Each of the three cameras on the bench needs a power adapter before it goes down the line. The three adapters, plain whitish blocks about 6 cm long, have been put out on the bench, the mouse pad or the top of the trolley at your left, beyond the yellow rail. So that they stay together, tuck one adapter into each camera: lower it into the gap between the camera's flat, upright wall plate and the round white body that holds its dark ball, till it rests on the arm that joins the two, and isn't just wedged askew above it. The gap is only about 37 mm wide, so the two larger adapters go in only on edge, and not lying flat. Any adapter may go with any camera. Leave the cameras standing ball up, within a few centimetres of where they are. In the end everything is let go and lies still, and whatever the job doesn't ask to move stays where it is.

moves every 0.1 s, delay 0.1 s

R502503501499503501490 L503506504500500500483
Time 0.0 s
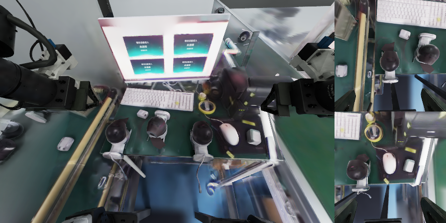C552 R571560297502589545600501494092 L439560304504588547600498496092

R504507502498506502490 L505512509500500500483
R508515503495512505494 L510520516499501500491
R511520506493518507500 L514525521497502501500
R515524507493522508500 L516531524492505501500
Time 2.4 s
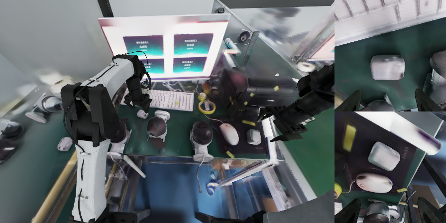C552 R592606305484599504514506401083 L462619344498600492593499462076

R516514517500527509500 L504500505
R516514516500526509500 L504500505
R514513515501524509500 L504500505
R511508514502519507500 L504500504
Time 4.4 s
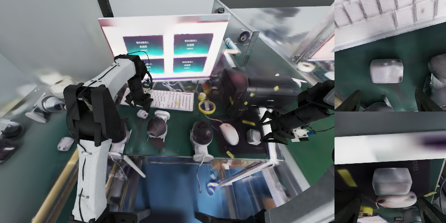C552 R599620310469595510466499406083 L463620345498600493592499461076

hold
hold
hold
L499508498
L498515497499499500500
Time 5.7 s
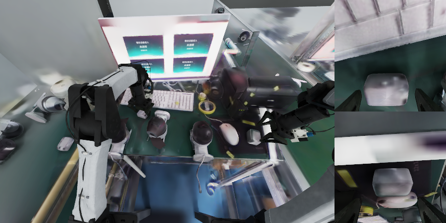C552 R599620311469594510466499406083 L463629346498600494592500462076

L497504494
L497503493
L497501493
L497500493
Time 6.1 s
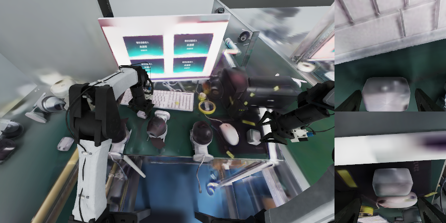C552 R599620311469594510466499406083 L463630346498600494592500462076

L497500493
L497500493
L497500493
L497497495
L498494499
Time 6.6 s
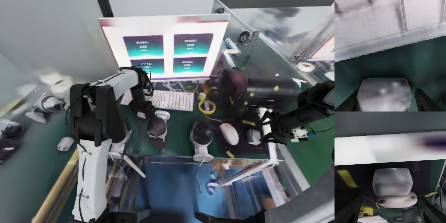C552 R599620311469594510466499406083 L463632344497600492592499462076

L499493500
L499492501
L499493502
L500494502
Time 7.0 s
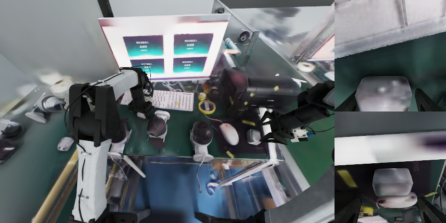C552 R599620311469594510466499406083 L462631344497600492592500462076

L500497501
hold
hold
hold
L500500500500500500460
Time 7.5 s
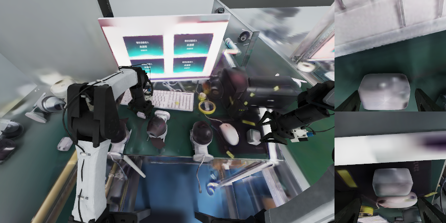C552 R599620311469594510466499406083 L463630344497600493592500462076

L500500500500500500460
L501500500500500500460
L501500500500500500460
L500500500500500500460
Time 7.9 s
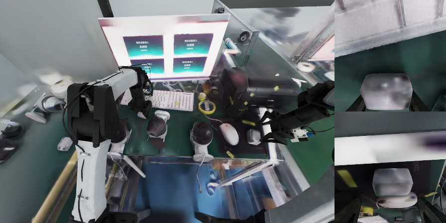C552 R599620311469594510466499406083 L462630344497600493592500462054

hold
L500491502
L501482503
L513464502500498494490
L525451500501497489490
L537450496502494486490
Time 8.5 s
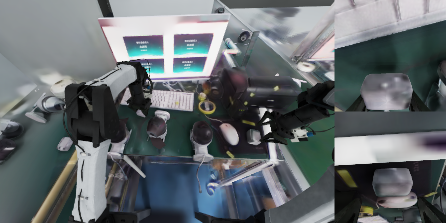C552 R599620311469594510466499406083 L463624343498600491593499463054

L548452492503493486490
L552456490505493490490
L550461490506493494490
L543469489507493498490
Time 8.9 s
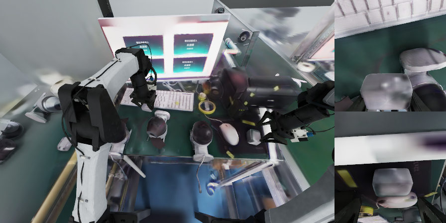C552 R599620311469594510466499406083 L474611341507600494594492468054

L534476490506493501490
L526483490504493503490
L516491493503494503490
L509501495502495504490
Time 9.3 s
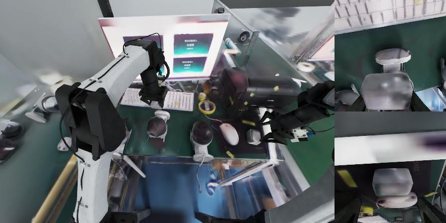C552 R599620311469594510466499406083 L486603337507600501596494472054

L504505495502496503490
L503509495501497503490
L504509494500498503490
L504509494501499503490
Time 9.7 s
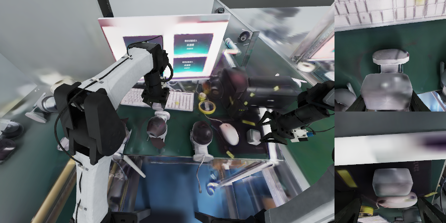C552 R599620311469594510466499406083 L487605336504600503597497476054

L505508495
L504507494
L503505496501500502490
L502504496
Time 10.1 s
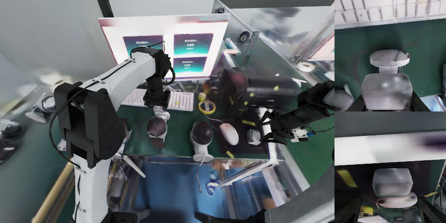C552 R599620311469594510466499406083 L488607335502600504597499477054

L503502497
L503500498
L503500498
L503500499
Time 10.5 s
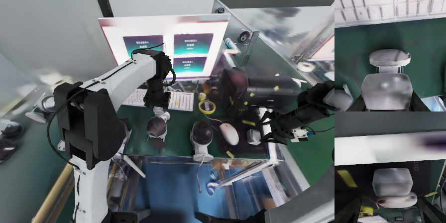C552 R599620311469594510466499406083 L488608335501600504597500477054

L503500499
L502500499
hold
hold
hold
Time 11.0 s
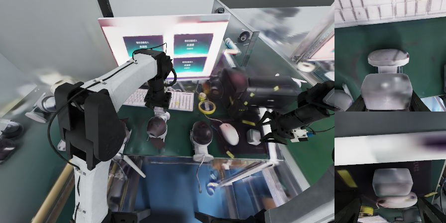C552 R599620311469594510466499406083 L489608334501600505597500477054

L500504499
L500507499
L500509498
L500509497499499500490
L500509497
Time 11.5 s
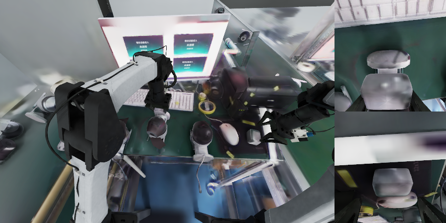C552 R599620311469594510466499406083 L489610334501600505597500477054

L500508498
L500506498
L500503499
L501501499
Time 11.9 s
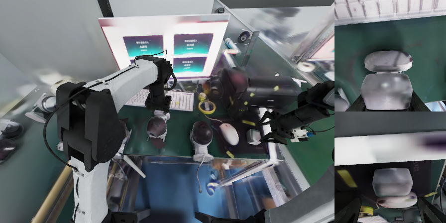C552 R599620311469594510466499406083 L489613334501600504597500478054

hold
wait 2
L500505500
L500510500
L500513499
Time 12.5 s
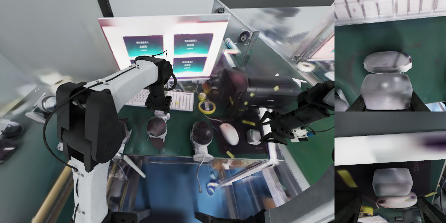C552 R599620311469594510466499406083 L489614334501600505597500478054

L499513498
L500510498
L500509498
L500509499
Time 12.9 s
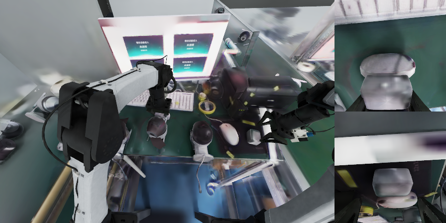C552 R599620311469594510466499406083 L489617334501600505597500478054

L500510499
L500511499
L500509499
L500506499
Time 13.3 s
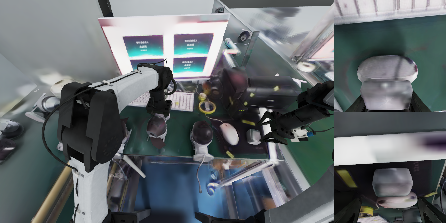C552 R599620311469594510466499406083 L489619334501600505597500478054

L500505499
L500505499
L500504499
L500504499
L500504499
L500504499
L500504499
L500504499
L500504499
L500503499
L500503499
L500503500
L500503500
L500502500
L500502500
L500502500
L500502500
L500502500
L500502500
L500502500
hold
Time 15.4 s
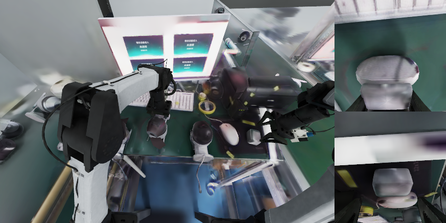C552 R599620311469594510466499406083 L489620334501600505597500478054

hold
hold
hold
hold
L500500500500500500540
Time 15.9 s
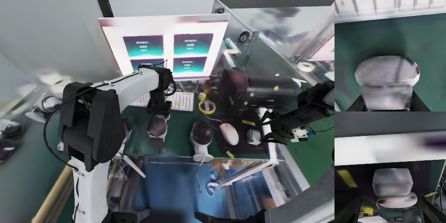C552 R599620311469594510466499406083 L489621333501600505597500478054

L500500500500500500540
L500500500500500500530
hold
hold
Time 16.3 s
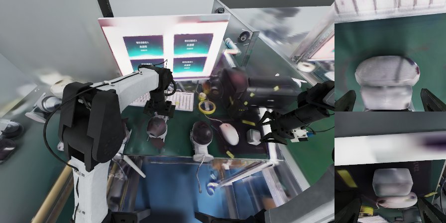C552 R599620311469594510466499406083 L489621333501600505597500478092

hold
R499510497 L500492501
R499521495500499500500 L501484502
R498525494 L502470506
R498522495 L504462509
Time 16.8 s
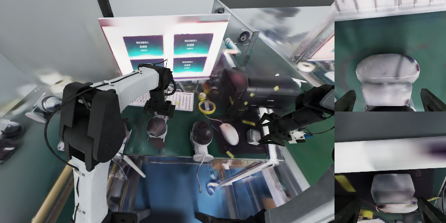C552 R599624310469595511466500406083 L488619333500600503597500478092

R499518497 L504462510503500499500
R499514498 L503469508
R499508499 L502476505
R499504499 L502481504
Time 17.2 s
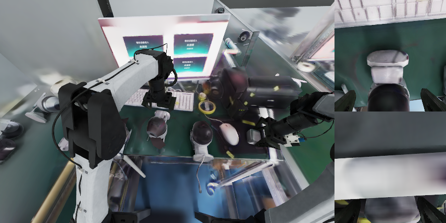C552 R598630310469594510466499406083 L489608335501600504597500478092

R499502499 L502483504
L502484504
L501485503
L501486502
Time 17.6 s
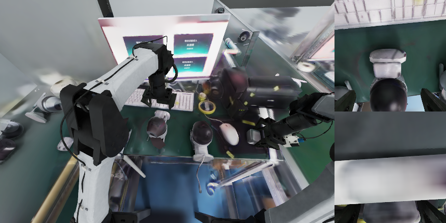C552 R598630309469594510466499406083 L490604336501600504597500478092

L501486502
L501487502
L501489502
L501492502
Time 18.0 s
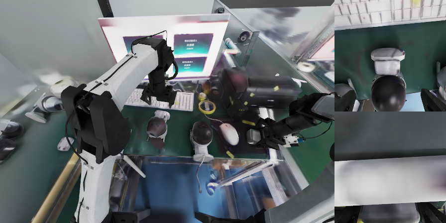C552 R598631309468594510467499406083 L490601336501600504597500478092

L501494501
L500495501
L500495500
L500495500
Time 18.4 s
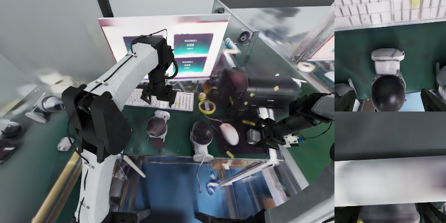C552 R598631309468594510467499406083 L490600336501600504597500478092

L500496501
L500497501
hold
hold
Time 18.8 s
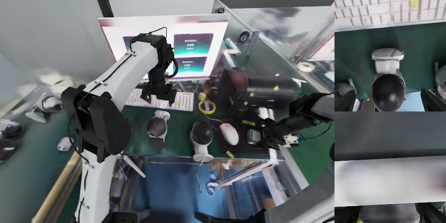C552 R598631309468594510467499406083 L490599336501600505597500478092

hold
R500500500500500500460
R500500500500500500460
R500500500500500500460
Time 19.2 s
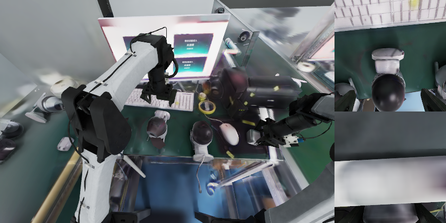C552 R598631309469594510467499406061 L490599336501600505597500478092

R500500500500500500460
R500500500500500500460
hold
R501496501500496497490 L491501498
R501492501500493495490 L483501496
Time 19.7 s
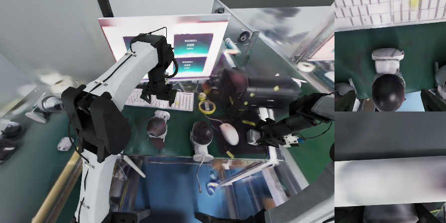C552 R598631309469594510467499406062 L490599336501600505597500478092

R502483503502487490490 L469501491499495500500
R505474504503483485490 L458491491501491499500
R502467503504479480490 L451481493504485497500
R498460503506477479490 L451478493505481497500
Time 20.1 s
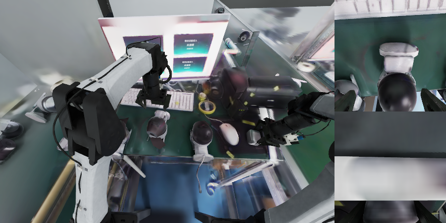C552 R598630309473596507477501403062 L482604334499600500599501483092

R492457500508477479490 L453482491503479497500
R488461496509477479490 L455486491502478497500
R486466494509477480490 L456489490501477497500
R484468493509477480490 L456490489502477497500
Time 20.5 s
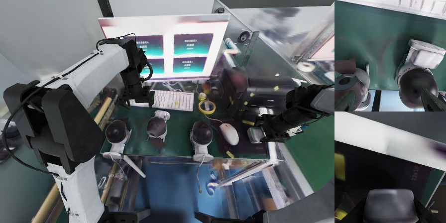C552 R595621308489599510500510400062 L466600332499600501600501504092

R482470493510478481490 L457490488502477496500
R481470492511478481490 L457491487502477496500
R479471491511478482490 L458493487502477496500
R478473490511478482490 L459495486501477497500
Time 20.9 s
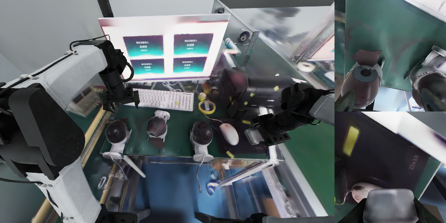C552 R588615305502598519525518405062 L451600329501600499596500528092

R476475490512478482490 L460497484501478497500
R475477489512478483490 L460499483501478497500
R473479489512479483490 L460500482501478497500
R472480489512479483490 L461500483501478497500
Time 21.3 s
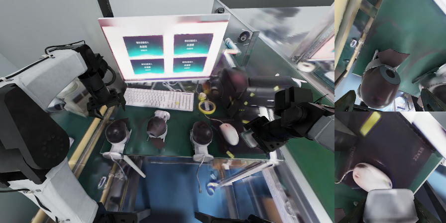C552 R580610301511594532549523416062 L437602325503600497587499549092

R471482489512479483490 L462501483500478496500
R471483489513480484490 L462502482500478496500
R470485490513481484490 L462503482500478496500
R469486490513481484490 L463505481499479496500
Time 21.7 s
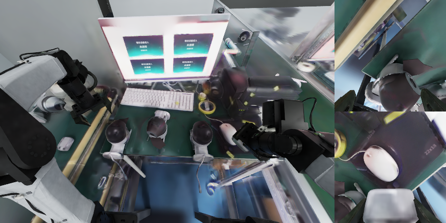C552 R569607297514587547571524433062 L424604320506600495573499568092

R468487492513482484490 L463506482499479495500
R469487493514483484490 L464509482498479495500
R470487495514484484490 L464513482496479494500
R471486496514484484490 L464515483495480493500
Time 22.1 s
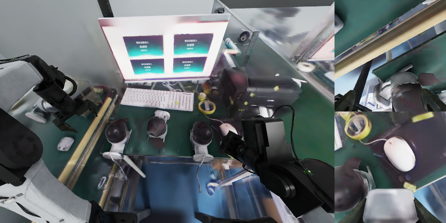C552 R556606293512578561587520456062 L410605315510599496556498583092

R471485499515485484490 L462513486496480492500
R471484501516486484490 L461508488498479493500
R472484502516486485490 L461506489499479493500
R474484503516487485490 L462506489499480493500
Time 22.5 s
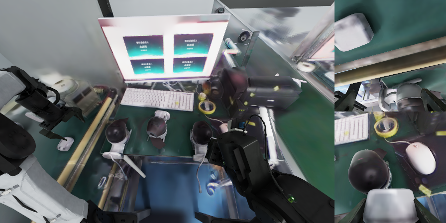C552 R542604293507568573597512479062 L397610310518598493536500593092

R486486502513492489490 L475504494500486495500
R492495503510495491490 L478504495500487495500
R495502504509496493490 L480502495500488495500
R493505504507495494490 L479503497500488495500
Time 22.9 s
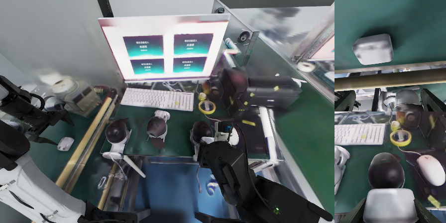C552 R535603294504557582600505492062 L387612307524597494522501598092

R495504502505496494490 L482504495500489496500
R497500501503498496490 L486506496501491497500
R499496500503499497490 L491506497501493497500
R499492500503500499490 L492506498501494497500
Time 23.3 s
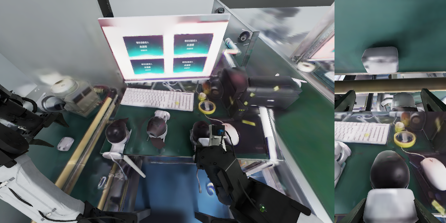C552 R534606295503555583600500497062 L382613306527596495513502599092

R499492500503500500490 L492506498501495498500
R499492501503500500490 L492506498501495498500
R499493501503500500490 L492505498501495498500
R500493501503501500490 L491506498501495498500
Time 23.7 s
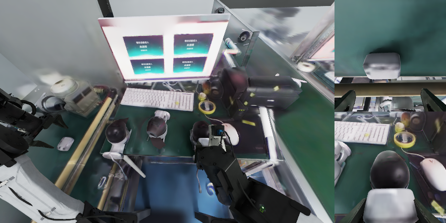C552 R534606295503555584600499497062 L380615305529596496510502600092

R500493501 L493505498501496498500
R500494501 L496503498501497498500
R499496501 L497501499501497499500
R499497501 L498499499501497499500
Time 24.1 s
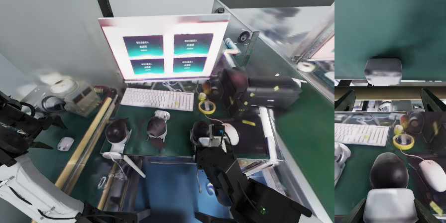C552 R534605295504553584600498496062 L378617305530595496508502600092

R499498501 L498499499501497499500
R499498501 L498500499
R499498501 L498500499
R499498500
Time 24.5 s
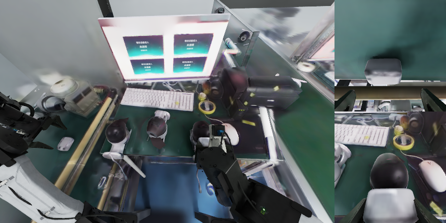C552 R534605295504553585600498496062 L378617305530595497506501600092

R499498500
R499498500
R499498501
R500498501
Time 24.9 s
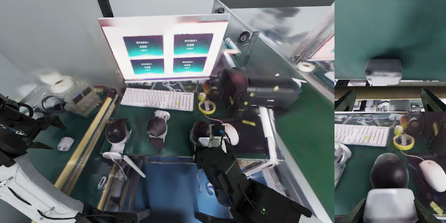C552 R534605295504553585600499496062 L378617305531595498505501600092

R500498501
hold
R500498501
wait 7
R499503500
R499506500
R500510499
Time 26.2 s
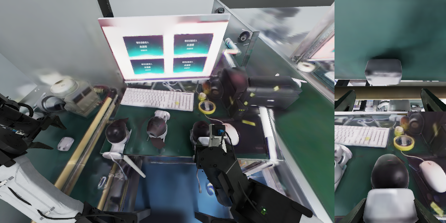C552 R534604295503552585600500496062 L378617305531595498505501600092

R501515498
R503520497497500498490
R504523495496500497490
R505523493495500496490
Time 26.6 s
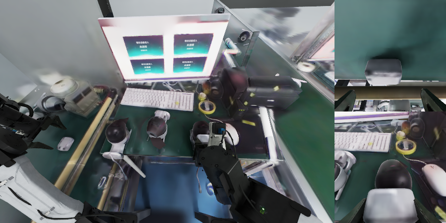C552 R532603297502549587600503496062 L378617305531595498505501600092

R505521493495500496490
R505520494496500497490
R506520494496500496490
R506520494496500496490
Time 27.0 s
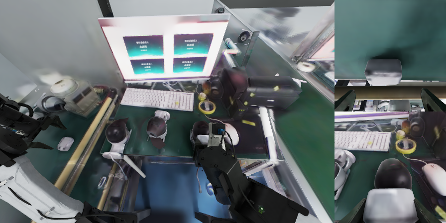C552 R532604296502550587600502496062 L378617305531595498505501600092

R504515495496500497490
R502508498
R501504499
R501503499
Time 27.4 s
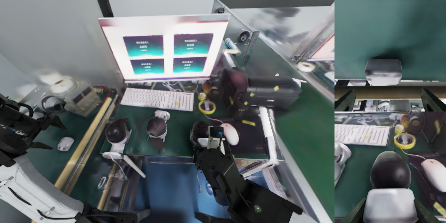C552 R534607295503552585600500496062 L378617305531595498505501600092

hold
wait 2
R500505499
R500510500
R499513500
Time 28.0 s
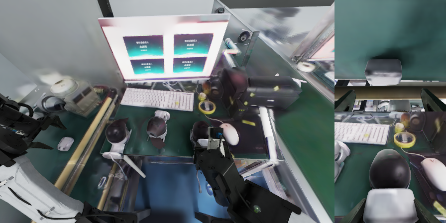C552 R534609295504553585600499496062 L378617305531595498505501600092

R499512500
R500508500
R499507500
R499508500
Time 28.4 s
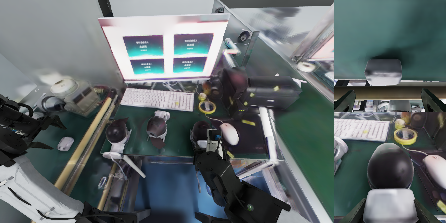C552 R534612295503553585600499496062 L378617305531595498505501600092

R500510500
R500510499
R500507499
R500504499
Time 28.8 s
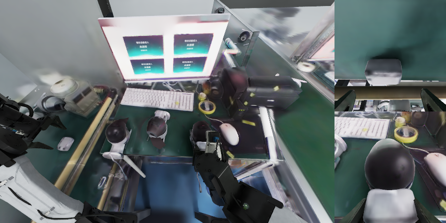C552 R534615295503553585600499496062 L378617305531595498505501600092

hold
hold
hold
R500500501500500500532
R500500501500500500532
